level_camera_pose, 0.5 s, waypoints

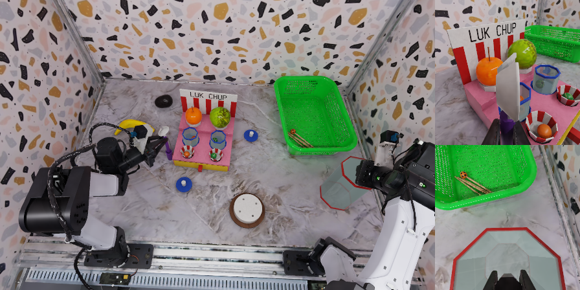R 422 622 308, 10 78 62, 98 4 -21, 20. L -170 708 457, 74 12 66, 67 0 -74, 11. Camera 843, 2 85 53, 100 -2 0
R606656327510578562598504479020 L457677364574512566567500426011

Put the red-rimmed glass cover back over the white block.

R589650332509573567599497490013 L457679364573514567568499426005
